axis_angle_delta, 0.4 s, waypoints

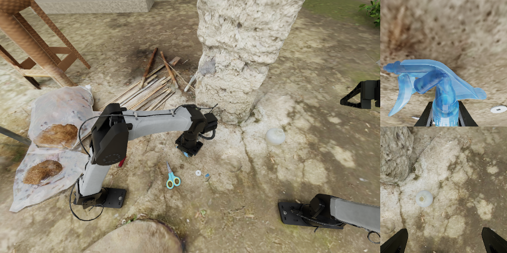R 275 -448 316, 48 0 -88, -2 -100 -1, 92. L 203 62 25, -16 13 -98, -49 -87 -3, 30. Camera -24 8 622, 53 7 -84, 8 -100 -4

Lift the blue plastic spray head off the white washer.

right position: 0.0 0.0 0.0
left position: -0.5 0.5 -0.5; rotation: 0.04 0.96 -0.27 2.2; gripper: 0.0
